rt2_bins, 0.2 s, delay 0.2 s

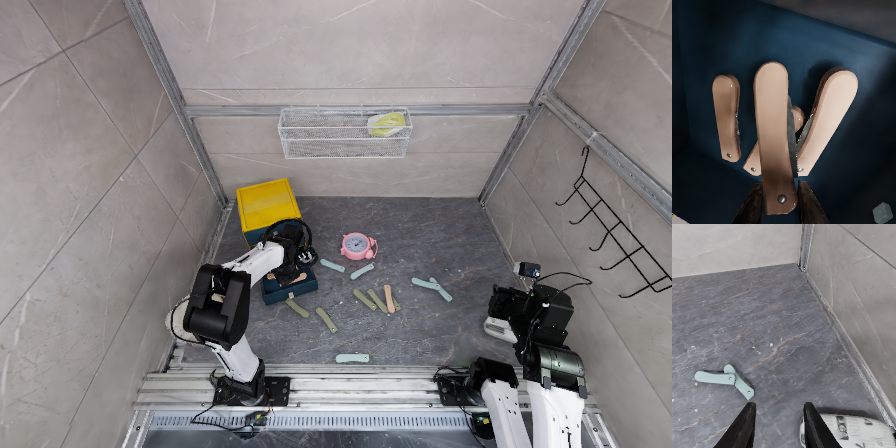R 190 -355 228, 83 -22 -51, -25 -97 0, 33. L 335 259 59, 24 22 -95, -77 -55 -32, 22. Camera -135 70 875, 65 1 -76, 0 -100 -1

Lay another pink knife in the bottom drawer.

0 128 128 128 128 128 128 164 128 128 128 128 128 128 227
